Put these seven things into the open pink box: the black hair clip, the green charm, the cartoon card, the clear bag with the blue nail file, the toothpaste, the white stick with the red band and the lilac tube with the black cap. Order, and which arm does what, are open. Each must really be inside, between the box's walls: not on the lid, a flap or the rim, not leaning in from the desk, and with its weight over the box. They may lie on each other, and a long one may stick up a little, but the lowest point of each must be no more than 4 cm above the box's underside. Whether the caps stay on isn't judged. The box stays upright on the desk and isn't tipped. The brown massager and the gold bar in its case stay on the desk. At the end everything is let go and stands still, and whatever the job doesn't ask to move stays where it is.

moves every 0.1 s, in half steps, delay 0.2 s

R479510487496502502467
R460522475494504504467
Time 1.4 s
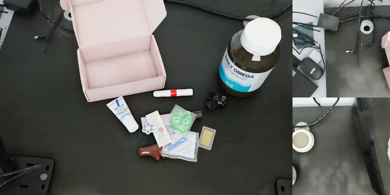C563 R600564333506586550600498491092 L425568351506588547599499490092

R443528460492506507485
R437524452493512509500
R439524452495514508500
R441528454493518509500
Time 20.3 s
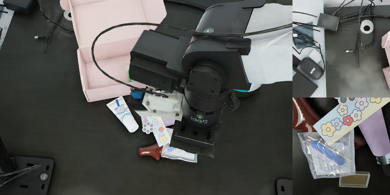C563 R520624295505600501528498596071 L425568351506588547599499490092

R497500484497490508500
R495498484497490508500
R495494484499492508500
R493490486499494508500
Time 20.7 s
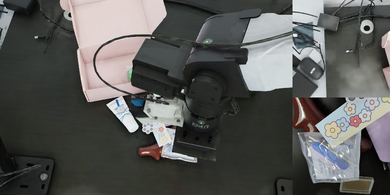C563 R521627295505600501524498597071 L425568351506588547599499490092

R493486486499496508500
R491484487499496508500
R491484487499496508500
R491484487499496508500
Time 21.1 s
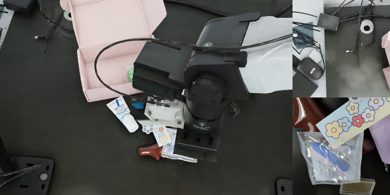C563 R521628294505600501523498597071 L425568351506588547599499490092

R491484487499496508500
R491484487499496508500
R493486488499498508500
R495490492
R500496496
hold
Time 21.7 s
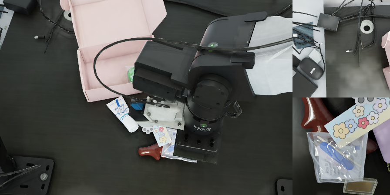C563 R520626293502600501521499598071 L425568351506588547599499490092

hold
R500520496
R500534496
R504542496
R504530496
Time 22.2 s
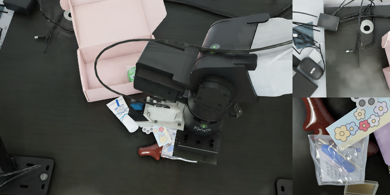C563 R519628293500600501521499598071 L425568351506588547599499490092

R504530496498500494500
R504532496498500494500
R506536496496500494500
R508534495495500492500
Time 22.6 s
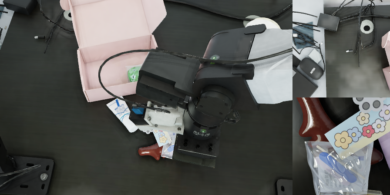C563 R519631293498600502521499598071 L425568351506588547599499490092

R506532496495500492500
R506532498498500494500
R506532498498500494500
R508526497498500494500
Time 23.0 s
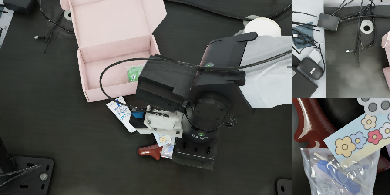C563 R519635293499600501521499598071 L425568351506588547599499490092

R508522497497500492500
R506518498498500494500
R506516498498500494500
R506514498498502494500
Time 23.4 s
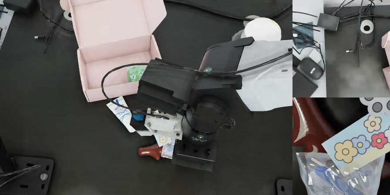C563 R519636293499600501521499598071 L425568351506588547599499490092

R506514498498502494500
R506514498498500494500
R506514498498500494500
R506514498498502494500
R506514498498500494500
R506514498498500494500
R506514498498502494500
R506514498498502494500
R506514498498500494500
R506514498498500494500
R506514498498502494500
R506514498498500494500
R506514498498500494500
R506514498498502494500
R506514498498502494500
R506514498498500494500
R506514498498500494500
R506514498498500494500
R506514498498502494500
R506514498498502494500
R504512498
R504510498
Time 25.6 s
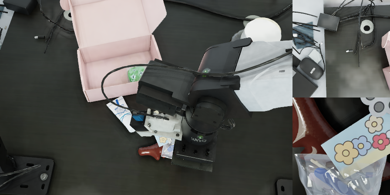C563 R520637293499600501521499598071 L425568351506588547599499490092

R504510498
R504508498498502496460
R504508498498500496460
R504508498498500496460
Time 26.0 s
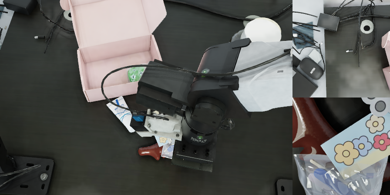C563 R520637293500600501521500598061 L425568351506588547599499490092

R504508498498502496460
R504508498498502496460
R504508498498500496460
R504508498
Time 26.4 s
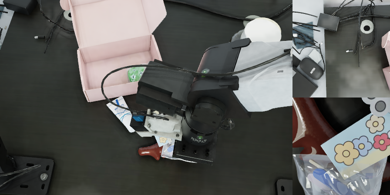C563 R520637293500600501521500598047 L425568351506588547599499490092

R504508498
R504508498
R504508498
R504508500
R502508498
R502508498
R502508500
R496480502500502500490
R488452505502502504490
R481410509502494506490
R469370518505488512490
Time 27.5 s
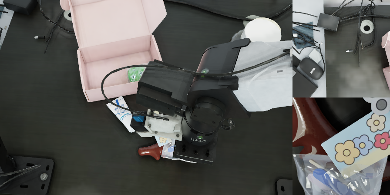C563 R521637292502600500521500598047 L425568351506588547599499490092

R446378540507484518490
R434404558507482520490
R438432566507482512490
R445462572504484504490
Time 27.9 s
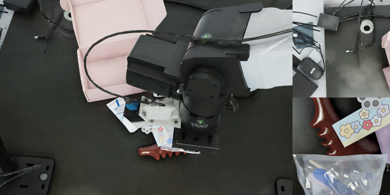C563 R515620295500600500513500599047 L425568351506588547599499490092

R443478574504482504490
R441482580504482504490
R462482559504488504490
R462480559504488504490
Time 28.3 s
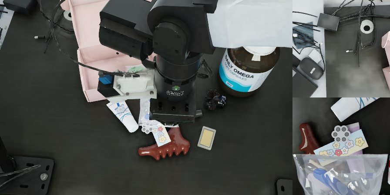C563 R506617306500600500505500600047 L425568351506588547599499490092

R456478565504486504490
R441480580504484506490
R462486561504490504490
R462484559504488504490
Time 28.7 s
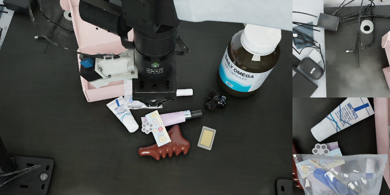C563 R500616313500600500499500600047 L425568351506588547599499490092

R458480565504488504490
R443480580504486506490
R466486560504490504490
R464492560509488509490
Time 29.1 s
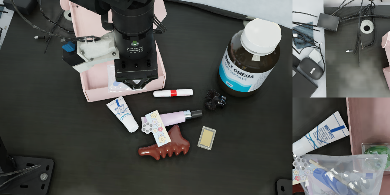C563 R492616322500600500492500600047 L425568351506588547599499490092

R458492565511486513490
R466490558511490513490
R483508545509492509490
R490518535509492507490
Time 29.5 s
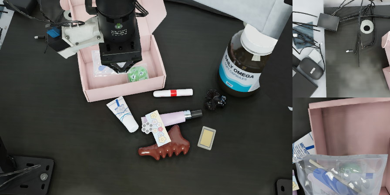C563 R485616330495600503486497599047 L425568351506588547599499490092

R496528526500492498490
R509538515491494483490
R507552518491496485490
R499558520498500494490
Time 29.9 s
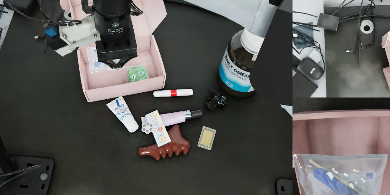C563 R483620334494600503480496598047 L425568351506588547599499490092

R503548516500502496490
R507540514
R509538513
R511538511
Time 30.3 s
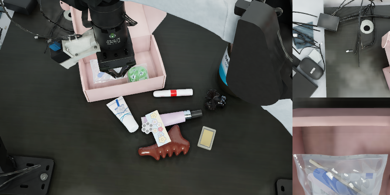C563 R483629334500600500478500598047 L425568351506588547599499490092

R511534511
R511528511
R511524511
R511522511
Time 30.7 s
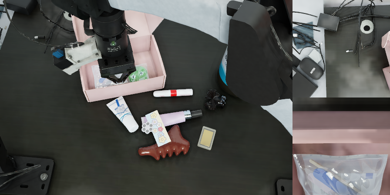C563 R483634334500600500478501598047 L425568351506588547599499490092

R509518511
R509518513
R509512513
R509508513
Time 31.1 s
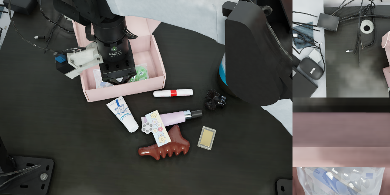C563 R483638334501600499478501598047 L425568351506588547599499490092

R509504513
R507504514
R509504513
R507504514
R507504514
R507504514
R507504514
R507504514
R507504512
R505504510
